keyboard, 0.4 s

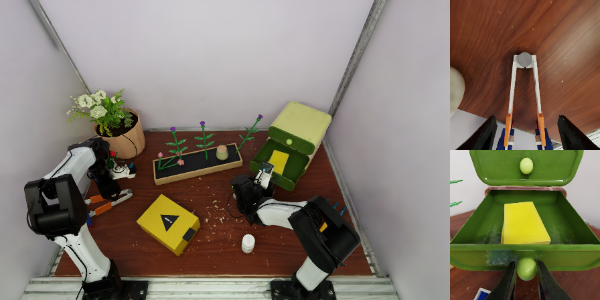R 158 756 481, 54 32 78, 82 -2 -57, 23. L -465 795 449, -8 99 -7, 59 -1 -81, 71. Camera 877, -1 77 64, 100 2 0

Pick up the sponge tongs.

R> x6
